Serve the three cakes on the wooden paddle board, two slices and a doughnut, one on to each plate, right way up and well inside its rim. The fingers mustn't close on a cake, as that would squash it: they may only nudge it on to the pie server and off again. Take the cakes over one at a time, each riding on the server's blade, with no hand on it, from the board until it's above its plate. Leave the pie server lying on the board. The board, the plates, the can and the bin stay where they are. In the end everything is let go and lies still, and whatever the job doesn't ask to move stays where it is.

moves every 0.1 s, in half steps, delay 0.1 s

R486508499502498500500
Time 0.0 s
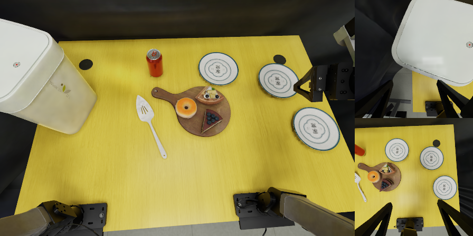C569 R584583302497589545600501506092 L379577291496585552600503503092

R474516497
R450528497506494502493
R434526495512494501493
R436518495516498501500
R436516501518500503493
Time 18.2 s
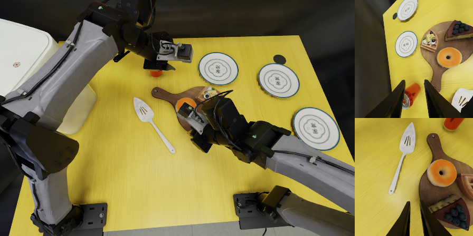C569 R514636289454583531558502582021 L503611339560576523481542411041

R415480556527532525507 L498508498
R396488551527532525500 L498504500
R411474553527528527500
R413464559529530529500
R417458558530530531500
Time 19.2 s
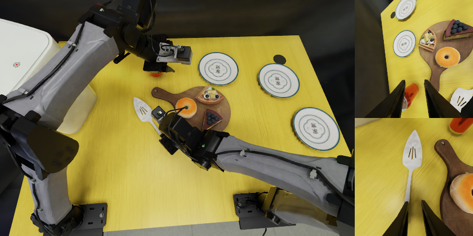C569 R494645292457579543571500571027 L502612338560577522481540410041

R450458539523518525505
R450460537523516523500
R450462537521516523500
R450462537521516523500
R452460534521516523500
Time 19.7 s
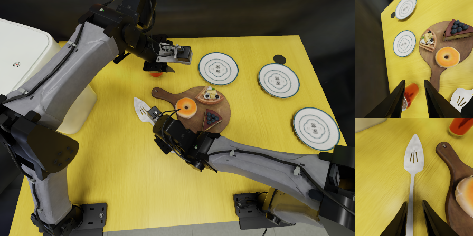C569 R490646293457578546573500568032 L502612338560577522481540410041

R458458534521514523500
R464456532521512521500
R466456532519512521500
R466456532519512521500
R468456532519512521500
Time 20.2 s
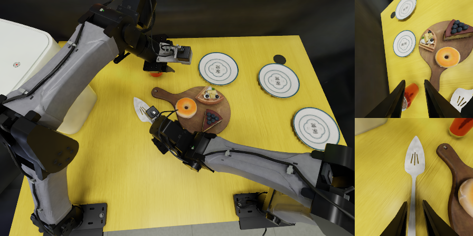C569 R488646293457577548575500566032 L502612338560577522481540410041

R469460530519510519500
R475468523515506515500
R481474519511504513500
R485480513508502510500
R488486509504500508500
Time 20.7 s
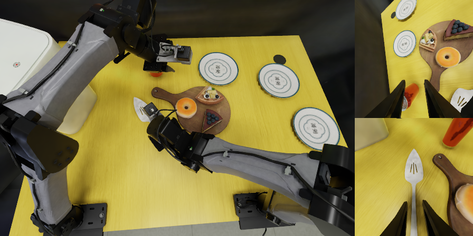C569 R485643297455571555578500563032 L502612339560577522481540410041

R492492502
R496498500
hold
hold
hold
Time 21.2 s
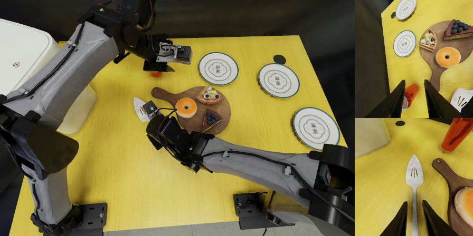C569 R484641298454568556578501563032 L502612339560577522481540410041

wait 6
R502510498
R502518498498500498500
R502534500496500496500
R502542500496500496500
R502534500
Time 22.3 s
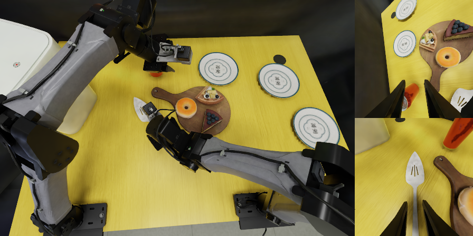C569 R484644297454570555577501563032 L502612339560577522481540410041

R502528500498500500500
R504524502
R506528500
R510532497
R512532495
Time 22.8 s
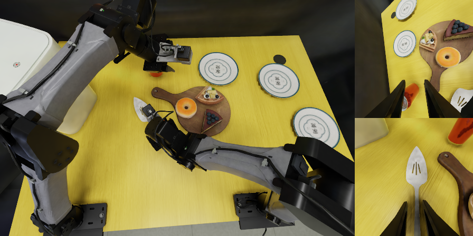C569 R483648298454570554577502564032 L502612339560577522481540410041

R514534493
R516532493
R516530493496500496495
R518528495496500496495
R516526493
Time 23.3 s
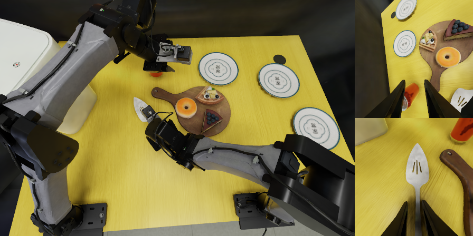C569 R482651298453570554577502564029 L502612339560577522481540410041

R516522493
R518520493
R518518493
R518520493
R518520493
R516516495
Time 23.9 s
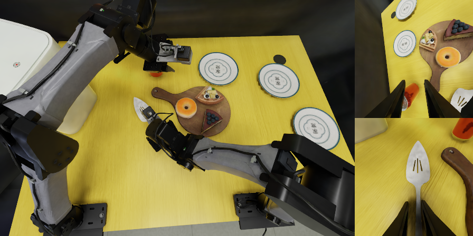C569 R482652297453571553577502564027 L502612339560577522481540410041

R510508499
R504504502
R502502502
hold
hold
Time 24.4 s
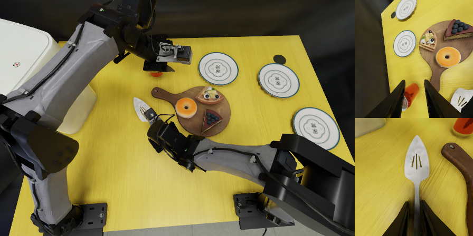C569 R484654296454572553577502564027 L502612339560577522481540410041

hold
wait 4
R502500502502502498486
R502500502502502498486
R504500504502502498479
R504500506502502498486
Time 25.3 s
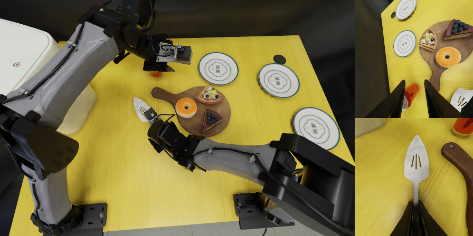C569 R484654297454572553577502564012 L502612339560577522481540410041

R504500504502502498490
R504500504502502498490
R504500504502502498490
R504500504
R504498504
R504494504
R504478504
R504464504
R504456504
R504446504
R500448504
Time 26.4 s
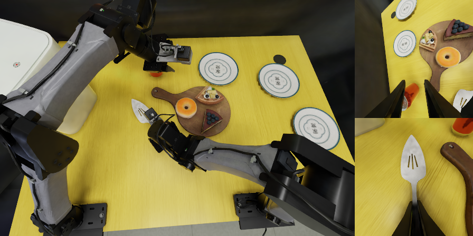C569 R484654296455572553577501564011 L502612339560577522481540410041

R496448506
R492450508
R492450508504502504490
R490450508504502506490
R493450510504502506490
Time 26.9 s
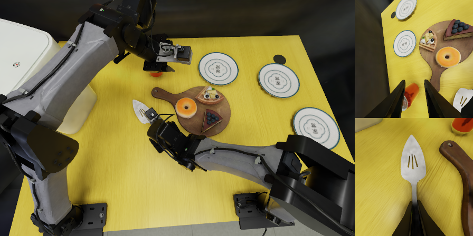C569 R485653296457574552577500564011 L502612339560577522481540410041

R491454510506502506490
R489464511506500506490
R492480506
R498496502
hold
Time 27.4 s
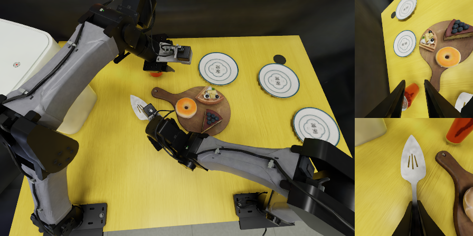C569 R484647297456572554577500563011 L502612339560577522481540410041

hold
R512492495
R526482493498496500490
R549468485498492496490
R569466476496490494490
R572478466492486490490
R574488458489482487490
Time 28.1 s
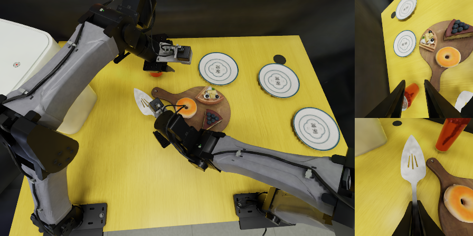C569 R491637298455569556578500563011 L502612339560577522481540410041

R574492456487480485490
R578494452485478483490
R556508457485480487490
R556508455485480487490
R560510453483480485490
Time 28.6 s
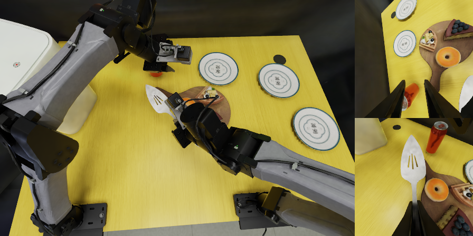C569 R504626296454570554575498566011 L502612339560577522481540410041

R572500450483480485490
R552504457485482489490
R552506457485480489490
R558510457483476487490
R572500456483476487490
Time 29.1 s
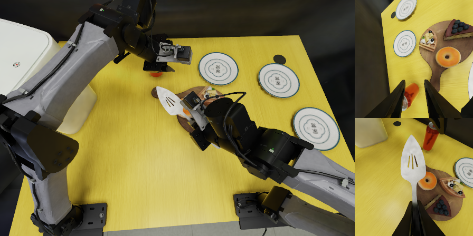C569 R516620293455574550572496570011 L502612339560577522481540410041

R576498456485474487490
R574504456483470489490
R572506458481468489490
R542510462484470493490
R536504462486468495490 L506504492
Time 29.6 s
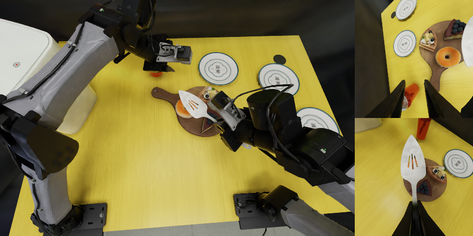C569 R535618290459579545568494573011 L502612339560577522481540410041

R542502464486466497490 L509508486
R562498467486468497490 L515508479
R538498468488470501490 L513492485
R534498462488466501490 L527486475506500496500
R536500462486464501490 L540490460506500496500
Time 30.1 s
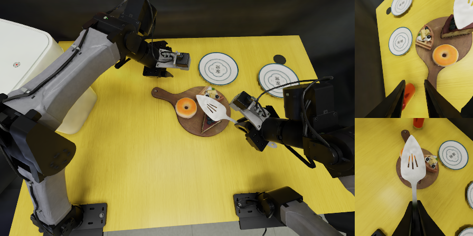C569 R549617289461583539562492578011 L501617337558579520481538409041

R556496465486466501490 L549502445506500496500
R530500468486468505490 L544496462506500496500
R526508467484464507490 L544498464506498496500
R530510466482464507490 L544500464508496494500
R549508471482466507490 L545510448506496496500
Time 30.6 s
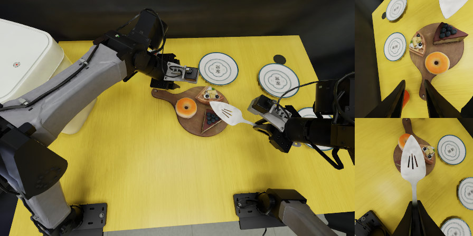C569 R563615287464587534554490583011 L507621327559579519479538410041

R549518477484464507490 L557508439506498496500
R543532480484462509490 L561506443508498494500
R531538480485464511490 L555504449508496494500
R528544491487466511490 L550506453506496494500
R526550499489468511490 L548504458506494494500
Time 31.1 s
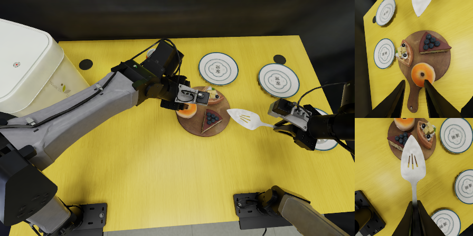C569 R580620287467591525544491589011 L515628314558580518477537410041

R530558502486470509490 L548504458506494492500
R516544501490478508490 L537496472506494492500
R516540505494480508490 L529488482506494492500
R516536507496482508490 L524482493506494494500
R518542507492484508490 L520484491506496494500
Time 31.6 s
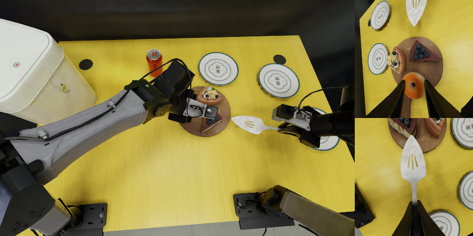C569 R588628288466593517533495594011 L521632306558579519478538410041

R514540507492486508490 L521486487504498494500
R506534506494488508490 L519488485504498496500
R502526504495490510490 L517486489504498496500
R498524502495492512490 L516484491504498496500
R496524500493494512490 L514484495504498496500
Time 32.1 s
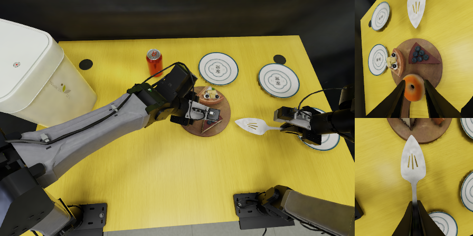C569 R594633290468594514527494596011 L522632305558579520478538410041

R494524498493494512490 L512484495504498496500
R492524498491494514490 L512484495504498496500
R494524498491494514490 L510486495
R490522497491496514490 L506490498
R486518495493496514490 L502496500
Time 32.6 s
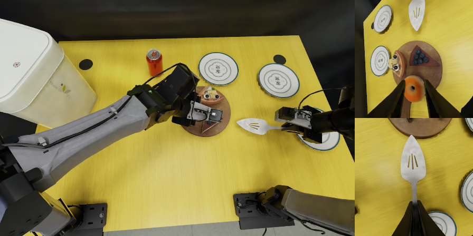C569 R596635291469594513525494597011 L524630304559578521479540411041

R482514493493496514490
R480514491493498516490
R480514491491498516490
R478514491491498516490
R478510491493498516490
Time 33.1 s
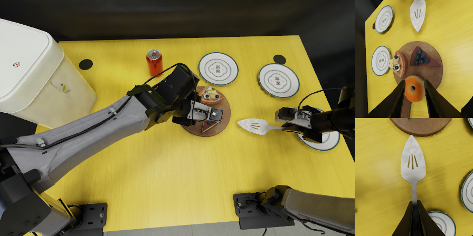C569 R597636292469594512524495597011 L524630305560577522480541411041

R480502491495500514490
R482498493497500512490
R484498491497500510490
R488500491496500506490
R492498492
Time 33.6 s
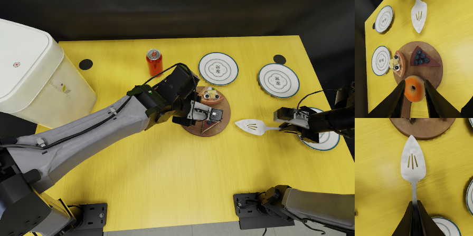C569 R595637291464593511523497597011 L524630305560577522480541411041

R496500494
R498500494
hold
hold
hold
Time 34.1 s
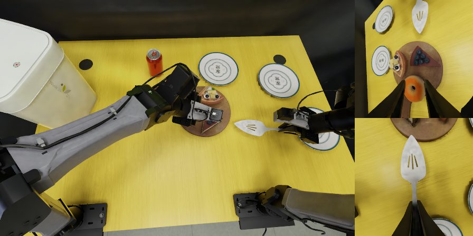C569 R594637291463592510523499597011 L524630304560577522480541411041

hold
R500506504500498498490 L502508498
R500510508500496498490 L504514498500498498500
R501524512502494498490 L510532495
R503538516502492498490 L514546497500496498500
R501544516504494498490 L518550501
R499542516504494496490 L518554507
R497536516506496496490 L516558509
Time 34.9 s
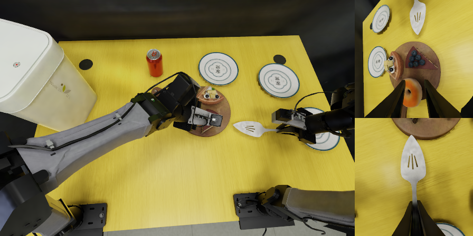C569 R594641291462592508522501597011 L525634302560576522480541411041

R499528518506496496490 L512560509
R497524516506496496490 L508564506496496504500
R497520514506498496490 L506560506494496504500
R495516514504498496490 L506560504494498504500
R493514514 L506560504494498504500
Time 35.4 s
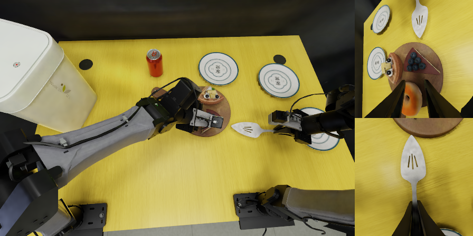C569 R594643291462592508521500598011 L527638303562575524482543412041

R495512514504498496490 L504558504494498504500
R495512514 L504558502494498506500
R495512512 L504556502494498506500
R497512512 L502554500494498506500
R499512512 L500548502494498504500
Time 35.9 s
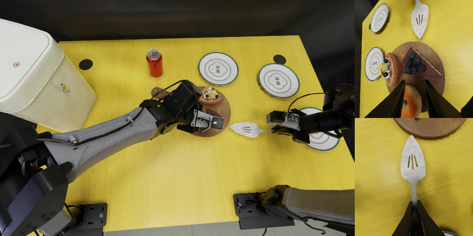C569 R592644291462592508519500598011 L528641303562575524481543412041

R499510512 L498546502494496504500
R499510512 L498544502494496506500
R499510512 L498544502494498506500
R501508510 L498544502494498506500
R502506508 L498536502494498504500
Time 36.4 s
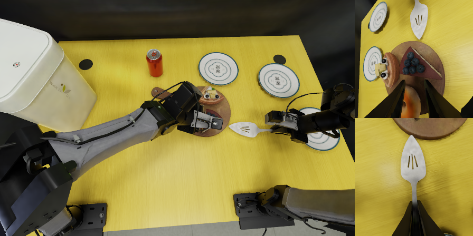C569 R592644292463592508519499598011 L528643303561576523482542411041

R502504504 L500520502
L502502502
L502498504
hold
hold
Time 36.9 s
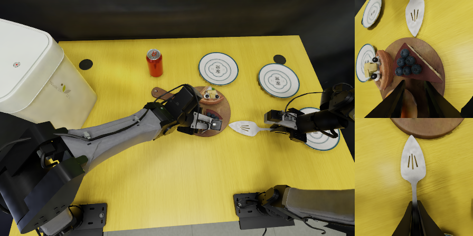C569 R592645293463593510520498598011 L528647303560577522482540410041

hold
L500500502
R500500500500500500490 L500502502
L502504502502498500500
R498500502502500500490 L506504502
L512504501
L520504497
L532500492500502496500
R500498504 L542490494502502494500
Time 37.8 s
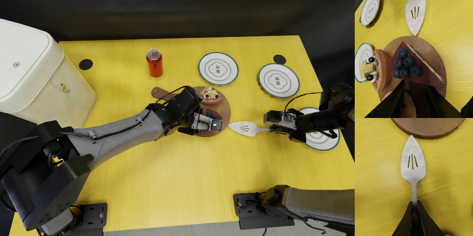C569 R592645293463593510520498598011 L529649303559577523482540410041

L546490494500504492500
L546490494500504492500
L546490494500504492500
L542490492500504492500
L536490492500504492500
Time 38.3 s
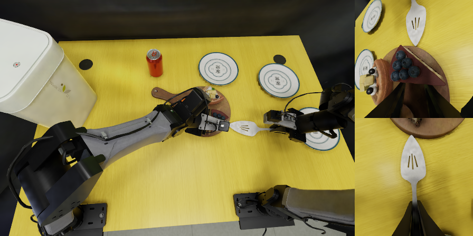C569 R592645293464593510520497598011 L536648302562575522483541410040

L532490492500504492500
L532490494500504492500
L532490492498504492500
L532490490498506494500
L528490491498506494500
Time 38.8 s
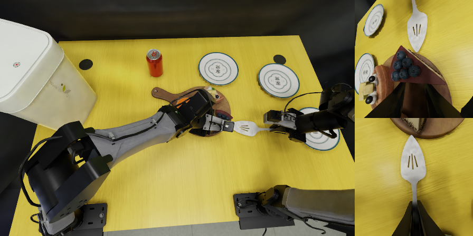C569 R592645293464593510520497598011 L540648302564574522484541410040

L528490491498506494500
L521490489498506494500
L519490489498506494500
L515490489498506496500
L515490489498504496500
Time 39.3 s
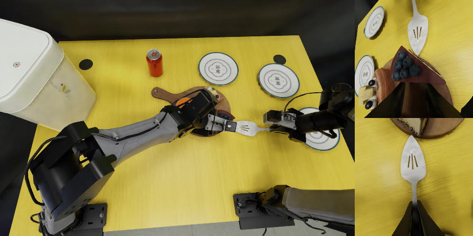C569 R592645293464593510520497598011 L541648302564573522484542411040

L515490489498506496500
L515490489498506496500
L514490491498504496500
L508492494
L504496496
hold
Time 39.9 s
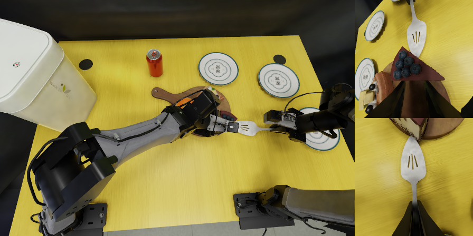C569 R592645293463593510520497598011 L543647301566572521483541411040

hold
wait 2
L502498500
R500500500 L504498498500502498500
R502498502 L512498495
L520502493498504496500
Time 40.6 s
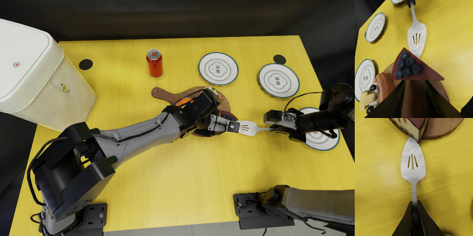C569 R592645293463593510520497598011 L544647301567572520483541410040

L530502492500504494500
L532502490498504494500
L534502492500504494500
L536498494500504492500
L536498496500502492500
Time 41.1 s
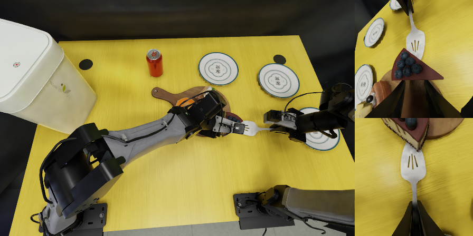C569 R592645293463593510520497598011 L549647299569570517481540410040

L536498496500502492500
L538496498500502492500
L538496496499502490500
L538494496501502490500
L536496496501502490500
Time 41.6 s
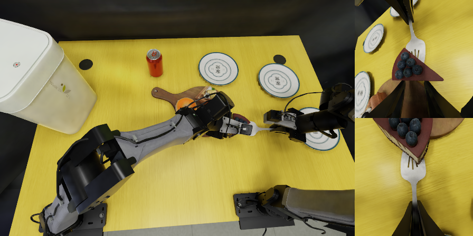C569 R592645293463593510520497598011 L556647298572568515481540410040

L530494498502502492500
L524494501502502492500
L514494503
L510496503
L500494504
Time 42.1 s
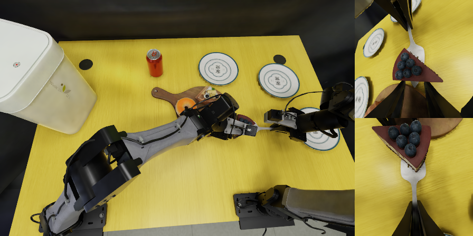C569 R592645294464593511520496598011 L560647297574566514481540410040

L494492506
L478482509
L463474512
L453454512
L453424514506500496500
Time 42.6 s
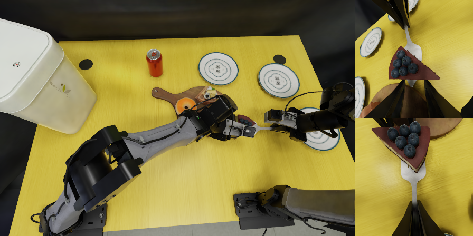C569 R592645294464593511520496598011 L558650296573567512480538410040

L463406520508500494500
L469404516508500494500
L470424510506500498500
L470440508
L470442510
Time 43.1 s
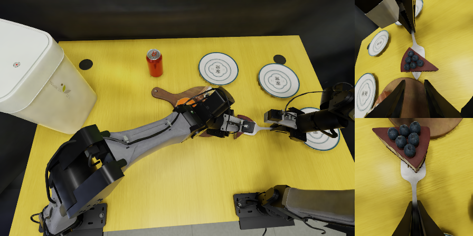C569 R592645294464593511520496598011 L555641297575565512482538409040

L475436511508500498500
L477432513510500495500
L479428515510500495500
L479430515510500495500
L479430515508500496500
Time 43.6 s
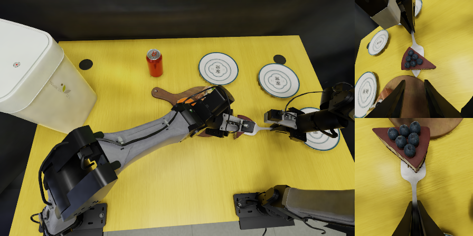C569 R592645294464593511520497598011 L554639297574567512481537409040

L481430515510500495500
L483432515510500495500
L485434515510500493500
L485438517510500493500
L485440515510500493500
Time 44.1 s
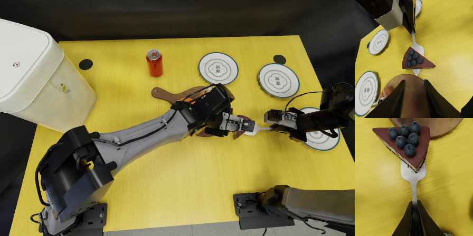C569 R592645294464593511520497598011 L553637297573567511481536409040

L485440515510500493500
L487446515510500493500
L492464508506502496500
L496492500
L498510496
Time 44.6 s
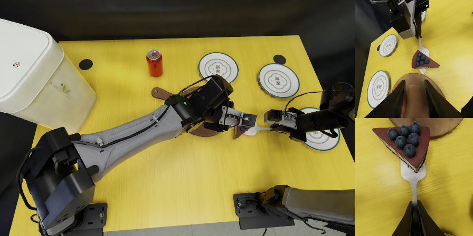C569 R592645294464593511520497598011 L551628299576564515482541411040

L500514496
L500512498
L500510498
L500510500
L500510500
L500510500
L500510500
L500510500
R500494500 L486510505496500502500
R500488500 L475510511494502504500
R502476500500500502490 L447512523488506507500
